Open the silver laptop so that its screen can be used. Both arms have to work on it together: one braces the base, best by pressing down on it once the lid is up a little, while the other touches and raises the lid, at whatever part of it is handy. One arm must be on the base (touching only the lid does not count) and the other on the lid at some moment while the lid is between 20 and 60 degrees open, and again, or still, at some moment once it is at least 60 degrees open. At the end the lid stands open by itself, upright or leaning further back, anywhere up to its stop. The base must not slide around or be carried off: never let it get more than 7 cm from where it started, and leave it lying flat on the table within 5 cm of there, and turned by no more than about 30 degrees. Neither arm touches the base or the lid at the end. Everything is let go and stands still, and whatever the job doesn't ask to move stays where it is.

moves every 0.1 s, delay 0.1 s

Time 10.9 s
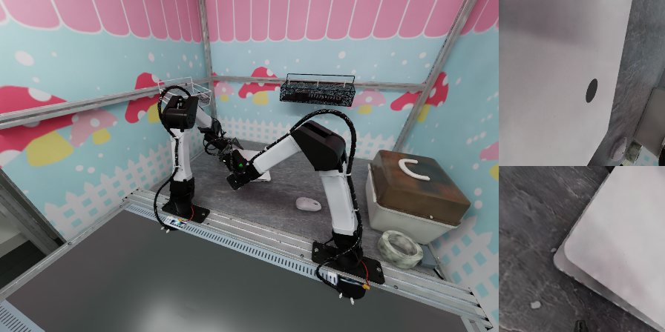C533 R487627417478563574581469550000 L482618467577564502563424513100

R498504509 L532426504513506486500
R500503508 L530433504513506486500
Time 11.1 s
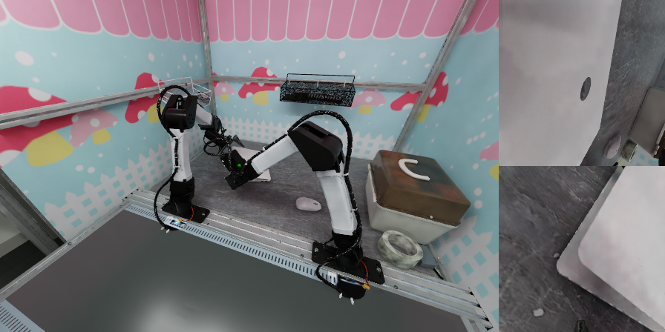C533 R486627417478563574581469550000 L483615467577564502563424513100

R498504513 L535425504513505487500
R501505508 L532433504513506487500
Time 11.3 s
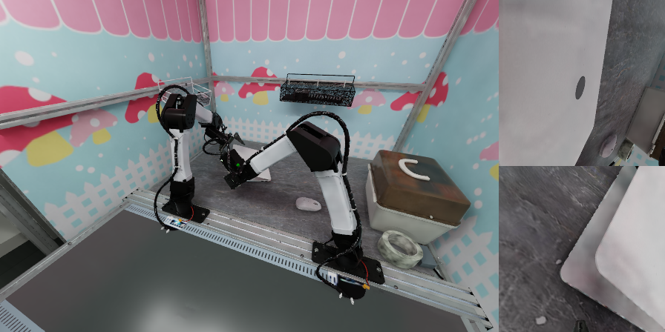C533 R485627418478563575581469550000 L484612467577564502563424513100

R501505510 L532433503513506487500
R500506515 L538430503513505487500
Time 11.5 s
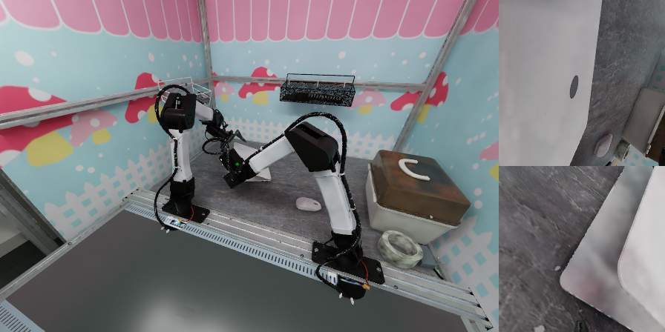C533 R485627420479562575581468550000 L486608467577564502563424514100

R499506513 L535436503513505487500
R499507518497499499500 L542430503514505488500
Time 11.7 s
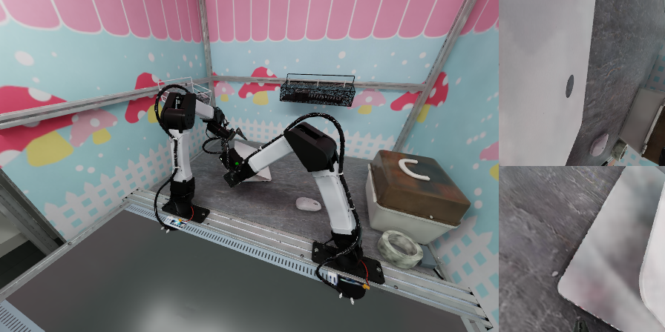C533 R484627423478562575581468549000 L488605467576565502564424515100

R502507511497498499500 L536437503514505487500
R501506509497498499500 L533441503514505487500
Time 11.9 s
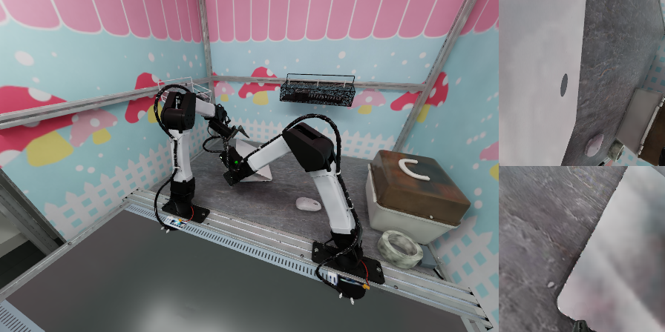C533 R483627425478562575581469549000 L491602468576565503564425515100

R502508511498498498500 L533444503514505488500
R500510516 L536444503513505488500
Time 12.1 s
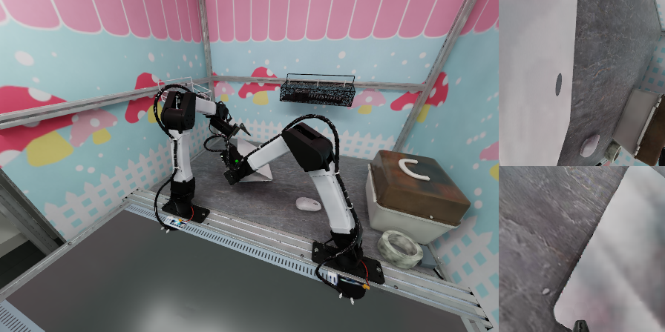C533 R483628427478563575581469550000 L492600468576565504564424516100

R501514514 L535445503514505488500
R503517508 L531450502514506487500
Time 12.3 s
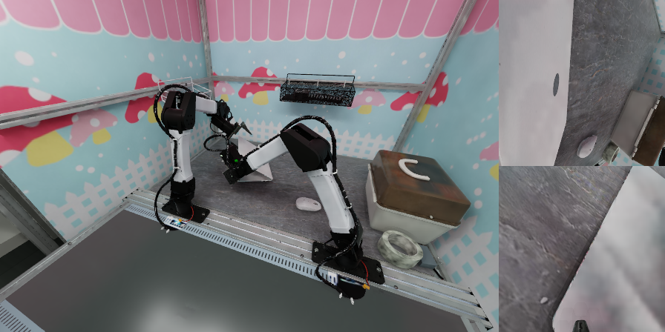C533 R483629430479563575581468550000 L494598468576565504564425516100

R502517501 L525457502514506487500
R500516499 L522460502514507488500
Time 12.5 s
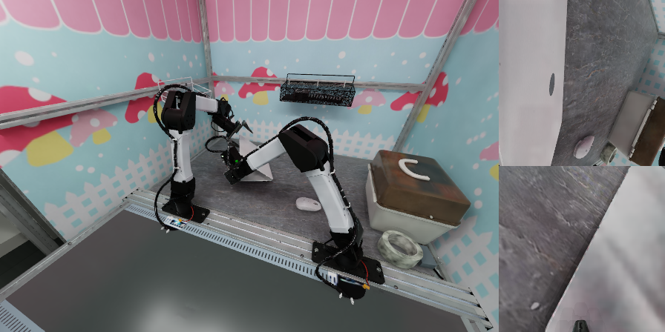C533 R484631431480564574580468550000 L494597468576565504564425516100

R501517499 L522461502514507487500
R503518498 L521461502514507487500
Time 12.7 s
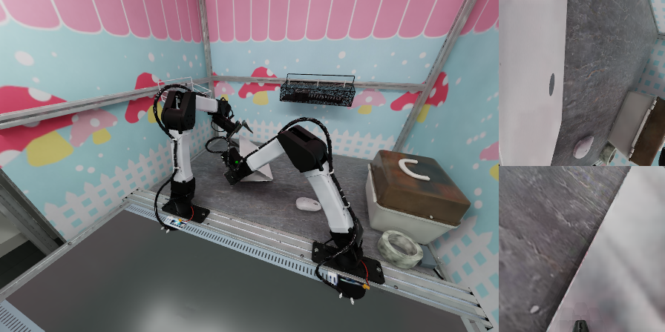C533 R483632431479563575581468550000 L494597468576565505564425516100

R504519497 L520462501514507487500
R504519497 L520462501514508487500
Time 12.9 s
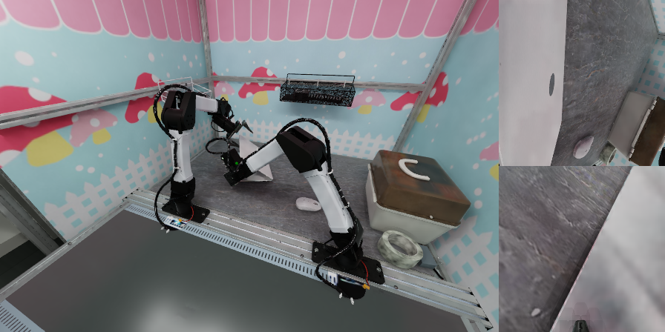C533 R483634431479563575581468550000 L494597468576565505564425516100

R504518497 L519463501514508487500
R504519497 L519463501514508487500
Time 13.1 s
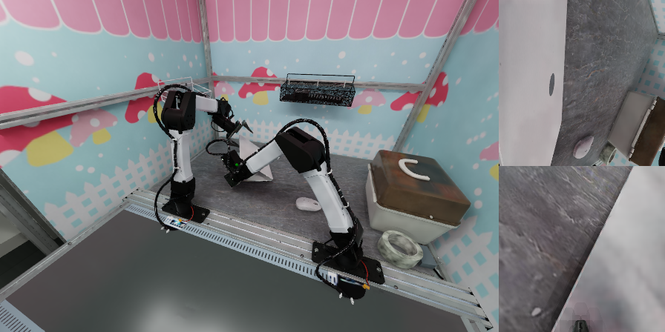C533 R483635431479563575581468550000 L494597468576565505564425517100

R505518496 L519464501514508487500
R505516496 L519464501514508487500
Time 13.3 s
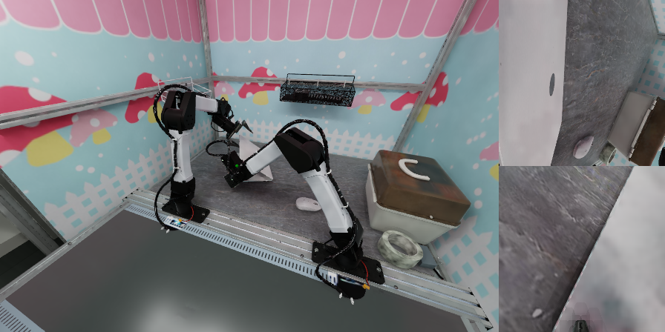C533 R483635431478562575581468549000 L494597468576565505564425517100

R506516496497500499500 L519464501514508487500
R506516495496500498500 L519464501514508487500
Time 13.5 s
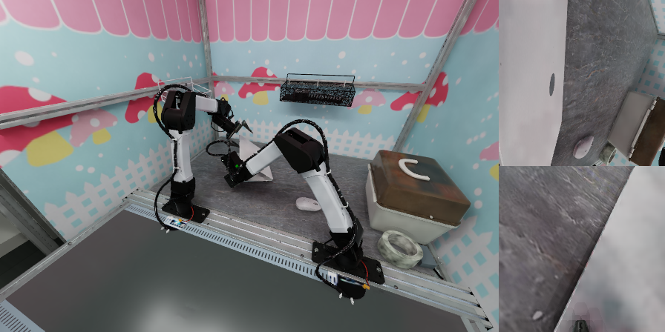C533 R483635431478561576581468549000 L494597468576565505564425517100

R506516495496499498500 L519464501514508487500
R506516495496499498500 L519464501514508487500
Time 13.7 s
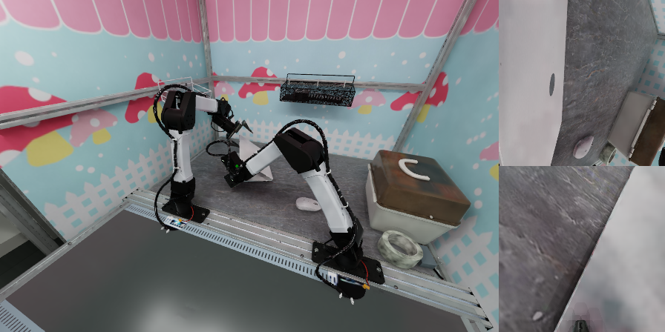C533 R483635431478561576581468549000 L494597468576565505564425516100

R506516495496499498500 L519464501514508487500
R506516495496499498500 L518465502514507488500
R506516495496499498500 L518465502513507488500
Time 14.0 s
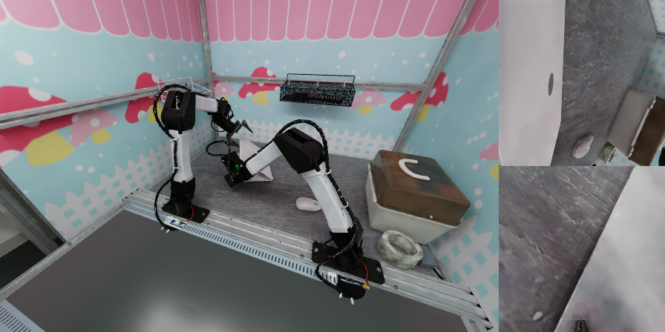C533 R483635431478561576581469549000 L494597468576565504563424516100

R505515494496499498500 L518466502513507488500
R505515494496500497500 L518466502513507488500
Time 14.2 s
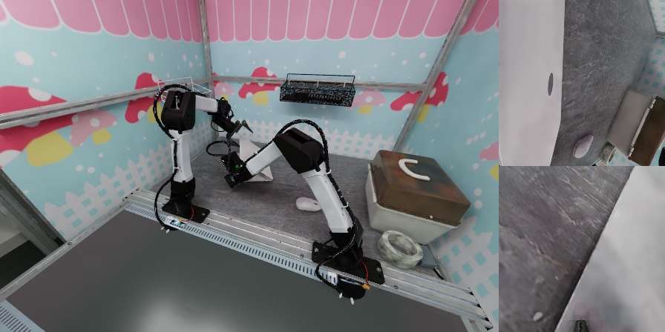C533 R483635431478561576581469549000 L494597468576565504563424516100

R505515494496499497500 L518466502513507488500
R506515494496500497500 L529460502513506489500
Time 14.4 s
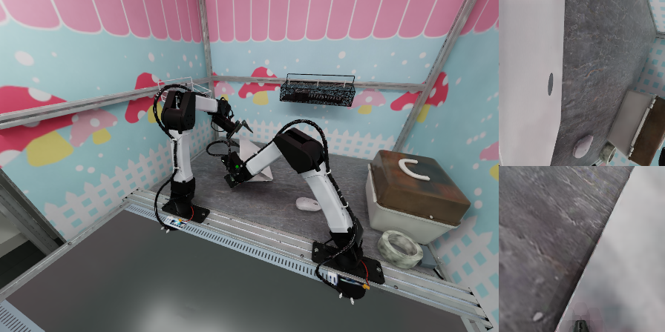C533 R483635431478561576581469549000 L494597468576565504563424516100

R506515494496500497500 L541454503512505490500
R505515494496499497500 L555452504512503491500
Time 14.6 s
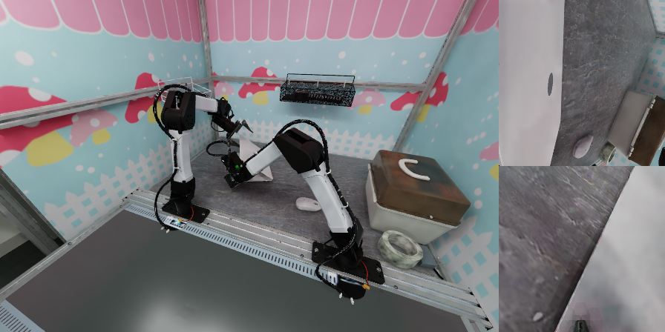C533 R483635431478561576581469549000 L497594468576565506563424515100

R506515494496500497500 L566455505511502491500
R506515494496500497500 L562466505510502491500
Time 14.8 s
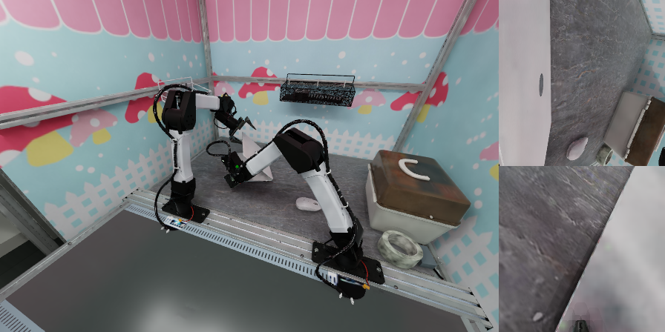C533 R483635432478561576581469549000 L504590467577564507563423511100

R506515494496500497500 L557477509506499493500
R506515495496500497500 L554486512504496495500
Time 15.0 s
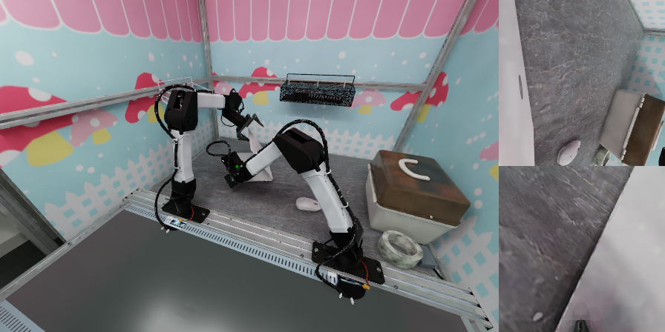C533 R483635432478561576581469549000 L512588467577563507562422511100

R506515495496500497500 L554489512504496496500
R506515494496500497500 L557490512505496496500
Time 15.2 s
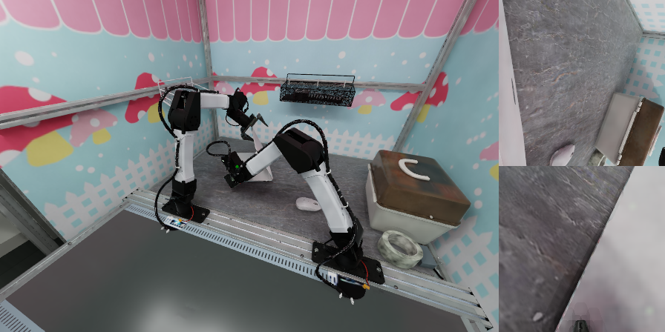C533 R483635432478561576581469549000 L517588467576564507563423512100

R506515494496500497500 L557490513505495496500
R506515494496500497500 L552491513505496495500
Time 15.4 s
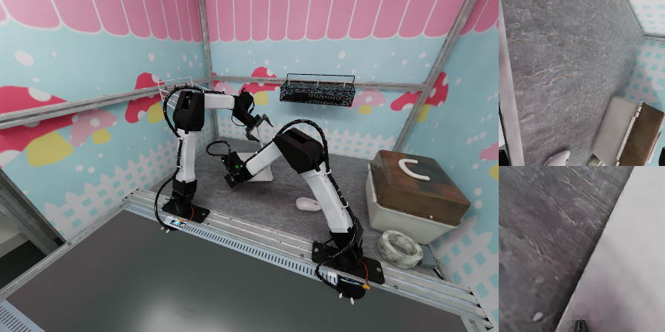C533 R483635432478561576581469549000 L525588468576565509563424514100

R506515495496500497500 L553495513505496496500
R506515495496500497500 L553500513504495497500
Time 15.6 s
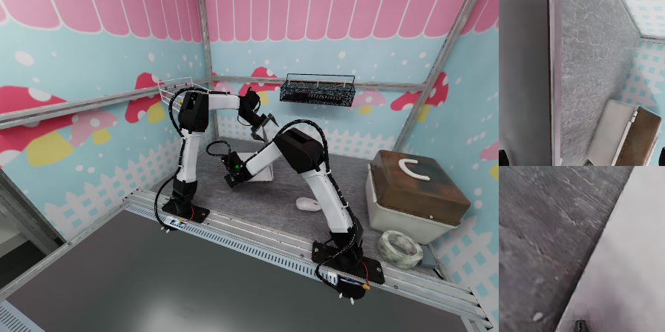C533 R483635432478561576581469549000 L532588468576564509563423514100

R506515494496500497500 L542501512504496497500
R506515494496500497500 L537505512505496498500
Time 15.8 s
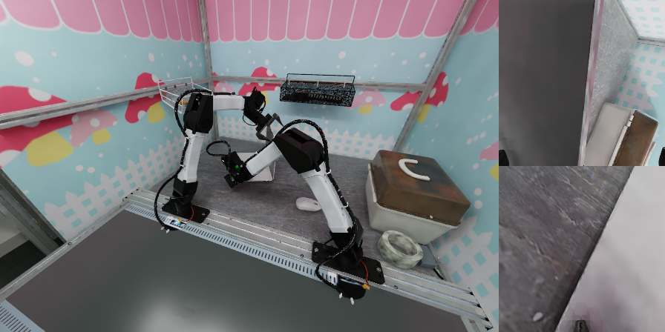C533 R483635432478561576581469549000 L537588469576564510562423514100

R506515494496500497500 L533507511504496498500
R506515495496500497500 L530508511504497499500
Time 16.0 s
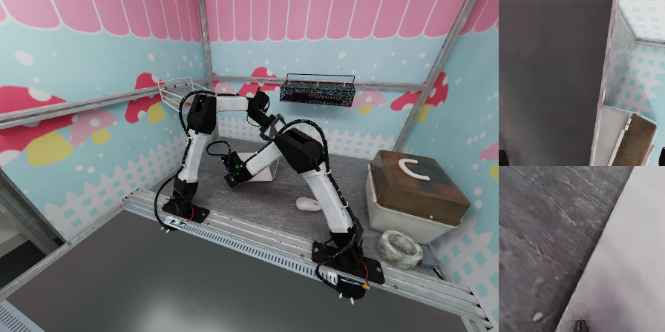C533 R483635432478561576581469549000 L541589469576564511562423515100

R506515495496500497500 L528509511504497499500
R506500494496500497500 L516506510504497499500
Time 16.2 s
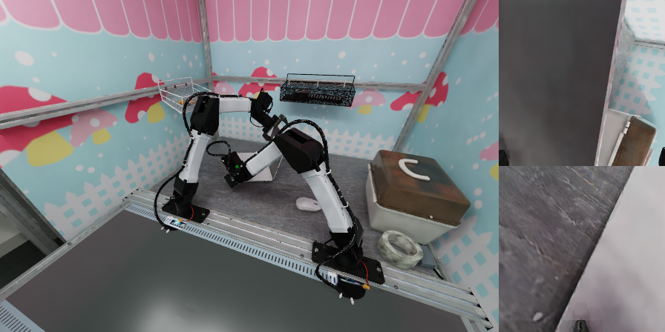C533 R483635432478561576581469549000 L544590469577563511562423514100

R506485493496500497500 L507504510503497500500
R508475489496500497540 L490498509503497500500
